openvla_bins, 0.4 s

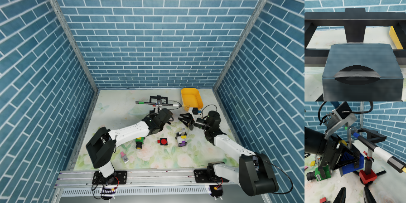R 180 98 785, -90 -27 35, 43 -70 57, 27. L 42 70 838, 6 -35 93, 100 5 -5, 67. Camera 877, 1 -64 -77

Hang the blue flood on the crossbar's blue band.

128 128 128 128 128 128 74 128 123 133 128 128 128 71
